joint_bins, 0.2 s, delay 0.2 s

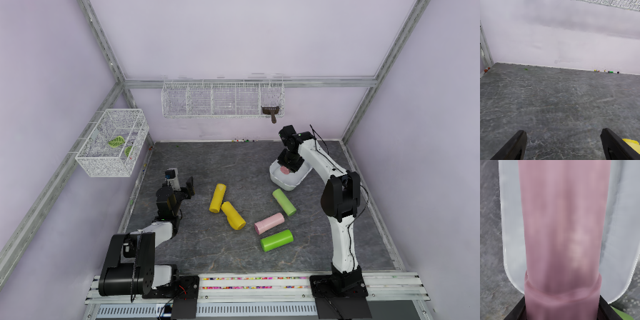R joints 18 129 121 -69 7 55, 472 -173 117, 25 -5 -97, -59 -80 -11, 43. L joints 1 78 20 45 5 -7, 384 302 147, 97 -6 -22, -3 -99 14, 73. Camera -118 58 896, 63 -1 -78, -1 -100 0

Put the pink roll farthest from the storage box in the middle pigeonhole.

129 116 109 147 120 118 0 125 127 131 129 141 128 200
